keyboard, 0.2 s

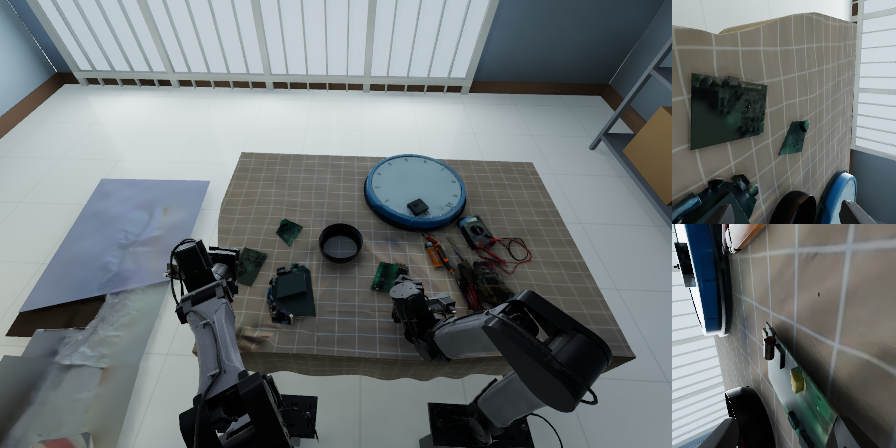R 177 782 408, 3 54 84, -3 84 -54, 59. L -263 664 417, -6 63 77, 11 -77 63, 62. Camera 824, 0 78 63, 100 1 0

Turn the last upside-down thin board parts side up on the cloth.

R> d4 r8 s9 k1 l1 x1
